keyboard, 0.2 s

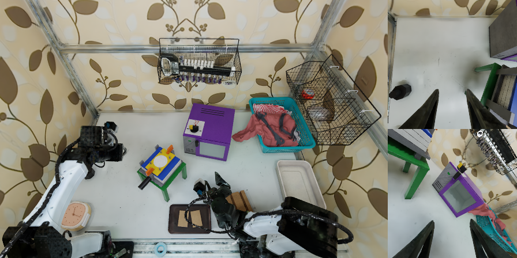R 64 787 370, -20 18 96, 69 -68 27, 60. L -321 709 463, 15 79 60, 99 -9 -13, 47. Camera 907, -1 78 63, 100 1 0

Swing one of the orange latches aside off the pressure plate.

R> a44 r7 s29 i3 q5 l8 x10 L> d27 r32 s20 k5 e5 j3 x17
